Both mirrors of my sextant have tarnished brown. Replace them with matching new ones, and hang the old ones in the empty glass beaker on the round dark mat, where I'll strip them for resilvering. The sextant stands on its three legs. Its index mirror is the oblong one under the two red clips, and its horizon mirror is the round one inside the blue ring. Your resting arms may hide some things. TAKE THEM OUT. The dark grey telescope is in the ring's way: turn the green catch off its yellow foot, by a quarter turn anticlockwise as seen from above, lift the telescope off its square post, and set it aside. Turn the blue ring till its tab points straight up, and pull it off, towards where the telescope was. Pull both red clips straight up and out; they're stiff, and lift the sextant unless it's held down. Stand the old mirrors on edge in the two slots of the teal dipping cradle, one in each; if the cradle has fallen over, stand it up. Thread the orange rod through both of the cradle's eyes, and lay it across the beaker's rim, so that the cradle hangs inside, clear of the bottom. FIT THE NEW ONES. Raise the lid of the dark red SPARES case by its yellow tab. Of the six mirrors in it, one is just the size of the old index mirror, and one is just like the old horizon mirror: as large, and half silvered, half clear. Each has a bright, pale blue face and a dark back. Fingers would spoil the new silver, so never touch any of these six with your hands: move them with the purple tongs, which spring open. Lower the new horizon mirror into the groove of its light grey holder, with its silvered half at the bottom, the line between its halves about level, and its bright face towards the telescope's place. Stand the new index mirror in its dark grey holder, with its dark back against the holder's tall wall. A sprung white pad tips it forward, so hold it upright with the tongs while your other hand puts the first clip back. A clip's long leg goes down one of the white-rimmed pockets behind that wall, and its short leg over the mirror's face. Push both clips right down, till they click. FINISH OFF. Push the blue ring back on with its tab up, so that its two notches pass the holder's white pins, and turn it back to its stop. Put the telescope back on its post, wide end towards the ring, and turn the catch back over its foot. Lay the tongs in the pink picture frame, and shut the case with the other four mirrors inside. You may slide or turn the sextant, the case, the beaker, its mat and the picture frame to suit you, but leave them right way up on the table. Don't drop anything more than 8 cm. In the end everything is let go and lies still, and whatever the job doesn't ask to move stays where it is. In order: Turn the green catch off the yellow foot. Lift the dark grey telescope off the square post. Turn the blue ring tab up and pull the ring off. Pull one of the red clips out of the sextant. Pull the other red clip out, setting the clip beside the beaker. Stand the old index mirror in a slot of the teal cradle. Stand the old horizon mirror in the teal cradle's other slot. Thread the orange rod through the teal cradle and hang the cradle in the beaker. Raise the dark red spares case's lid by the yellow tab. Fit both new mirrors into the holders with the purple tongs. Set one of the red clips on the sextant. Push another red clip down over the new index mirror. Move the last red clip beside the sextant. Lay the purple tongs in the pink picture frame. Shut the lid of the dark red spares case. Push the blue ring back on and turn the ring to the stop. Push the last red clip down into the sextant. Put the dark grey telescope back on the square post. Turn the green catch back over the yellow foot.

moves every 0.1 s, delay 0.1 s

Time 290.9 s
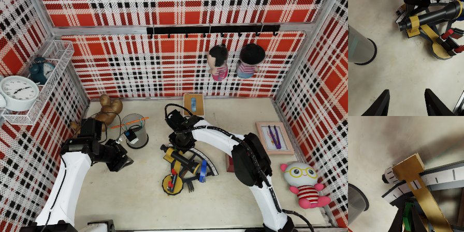C550 R506708378480596520566528430013 L461677346546582533558500418046

R501496502500504501500
R501496501500503501500
R500496501
R500497501
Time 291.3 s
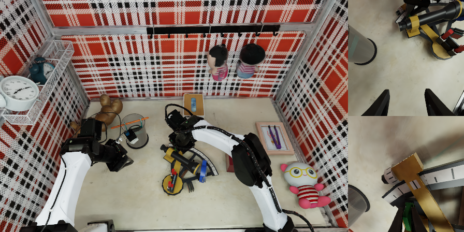C550 R506708378480596520564528428013 L461677346546582533558500418046

R500496501
R500497501
R500497501
R500497501
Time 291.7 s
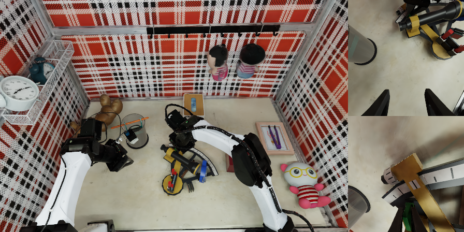C550 R506708378480596520563528427013 L461677346546582533558500418046

R500497501
R500497501501499500508
R500497501501499500508
R499497502501499501505
R497496504
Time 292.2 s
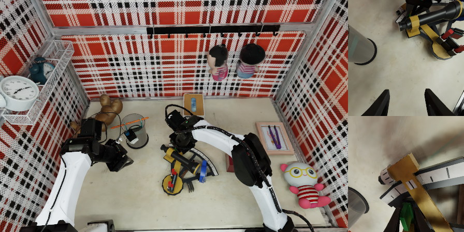C550 R507709378481596519562527427020 L461677346546582533558500418046

R497496504
R497496503
R498484503
R498472502
R500460500501498500539
R502455497502498500539
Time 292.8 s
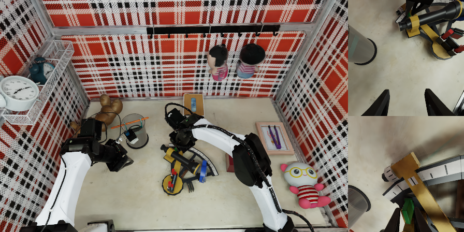C550 R507705378481596519562527427029 L461677346546582533558500418046

R515451485501496497522
R527449475500495494500
R537450466499493492500
R542454461499492491500
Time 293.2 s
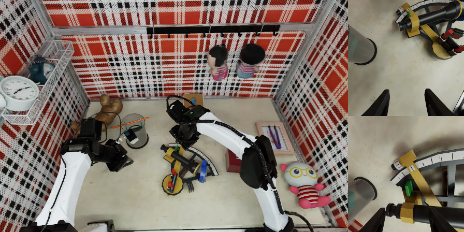C550 R511690374483597520565526428059 L461677346546582533558500418046

R547466456498491489500
R551480451497491487500
R552494450496490486500
R551501450496489486500
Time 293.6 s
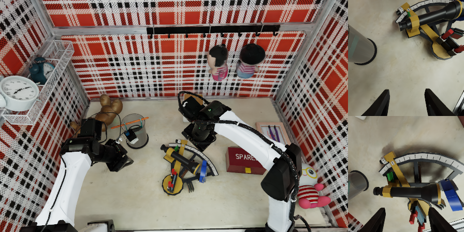C550 R526676362490598519571521433059 L461677346546582533558500418046

R550508451497489487500
R548513452498489488500
R547521454498489489500
R544526458498489490500
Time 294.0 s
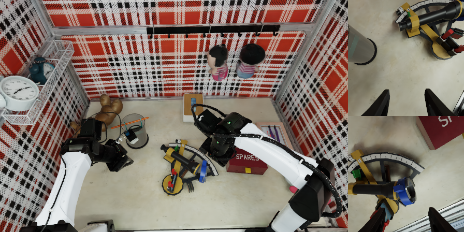C550 R543677345500599515578509438059 L461677346546582533558500418046

R540531463498490491500
R535533467499490492500
R526531476500491494500
R519527482500492495500
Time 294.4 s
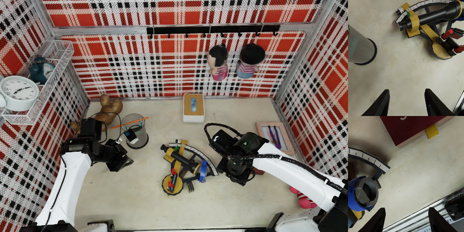C550 R558686331509599511583499445059 L461677346546582533558500418046

R508518493501494497500
R501511498501496499500
R497506502501497500500
R497505501
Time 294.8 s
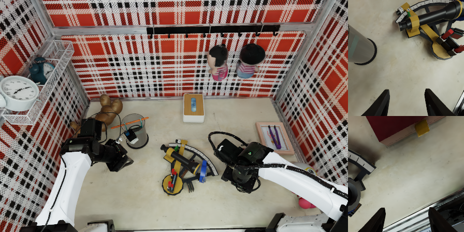C550 R562690328511599512585497448059 L461677346546582533558500418046

R498505500
R498505500
R499505500
R499504500
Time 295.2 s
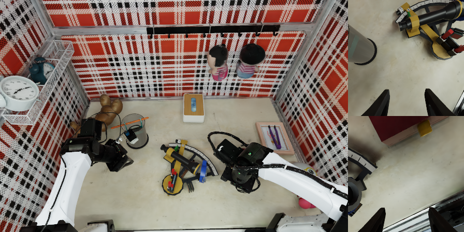C550 R562691328510599513586498449059 L461677346546582533558500418046

R500502500
hold
hold
hold
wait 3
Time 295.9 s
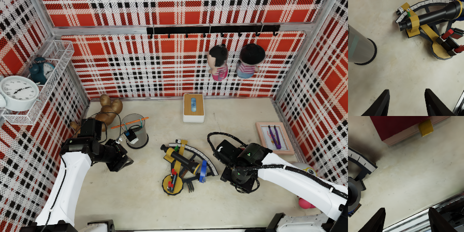C550 R561691328510599513586497450059 L461677346546582533558500418046

hold
hold
hold
hold
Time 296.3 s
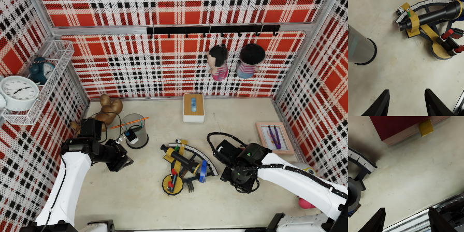C550 R561691328510599513586497450059 L461677346546582533558500418046

hold
hold
hold
hold
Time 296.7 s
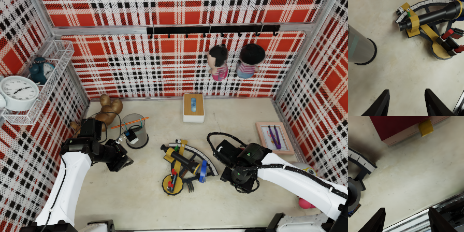C550 R561691328510599513586497450059 L461677346546582533558500418046

done
